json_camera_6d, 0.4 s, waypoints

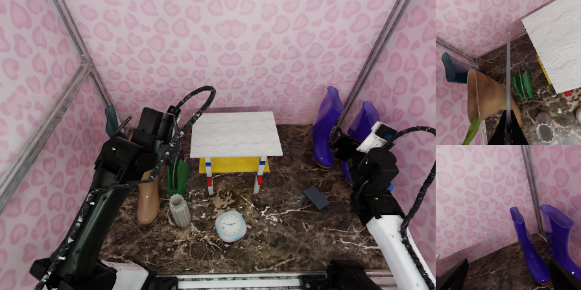R 412 -27 705, 22 -71 67, 92 37 10, 93. L -158 0 671, -6 -12 99, 91 39 10, 3. Camera 892, -2 -64 -77
{"right": {"position": [0.412, -0.027, 0.705], "rotation": [0.319, -0.598, -0.736, 0.922, 0.374, 0.096], "gripper": 0.093}, "left": {"position": [-0.158, 0.000, 0.671], "rotation": [0.402, -0.911, -0.089, 0.914, 0.394, 0.100], "gripper": 0.003}}

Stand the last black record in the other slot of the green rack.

{"right": {"position": [0.412, -0.027, 0.705], "rotation": [0.319, -0.597, -0.736, 0.922, 0.374, 0.096], "gripper": 0.093}, "left": {"position": [-0.192, -0.006, 0.778], "rotation": [0.115, -0.980, 0.162, 0.990, 0.100, -0.103], "gripper": 0.000}}
